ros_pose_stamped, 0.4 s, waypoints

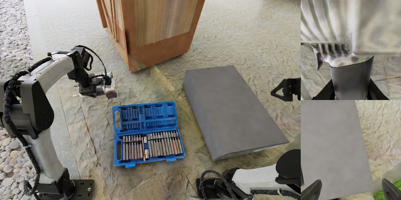R 269 -483 321, 48 -4 -88, -2 -100 3, 94. L 426 272 92, 9 -11 -99, -99 -15 -7, 45. Camera -6 7 684, 55 -4 -84, -1 -100 4
right_pose: {position: {x: 0.2687, y: -0.4826, z: 0.3208}, orientation: {x: 0.969, y: -0.007, z: 0.248, w: 0.017}}
right_gripper: {position: 0.0940}
left_pose: {position: {x: 0.4265, y: 0.2720, z: 0.0918}, orientation: {x: 0.756, y: -0.651, z: 0.070, w: 0.011}}
left_gripper: {position: 0.0445}

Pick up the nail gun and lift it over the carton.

right_pose: {position: {x: 0.2736, y: -0.4780, z: 0.3218}, orientation: {x: 0.966, y: 0.002, z: 0.260, w: 0.007}}
left_pose: {position: {x: 0.4329, y: 0.2594, z: 0.1156}, orientation: {x: 0.754, y: -0.646, z: 0.117, w: 0.016}}
left_gripper: {position: 0.0000}
